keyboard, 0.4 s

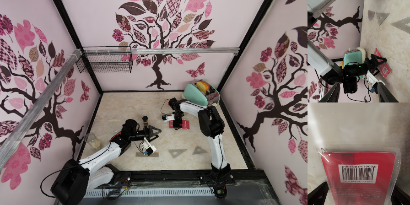R 174 868 509, 0 100 -1, 7 1 100, 91. L 19 686 334, 94 27 22, -26 96 -6, 57. Camera 881, 0 76 64, 100 1 0

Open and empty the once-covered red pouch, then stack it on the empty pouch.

R> r1 x6 L> x1
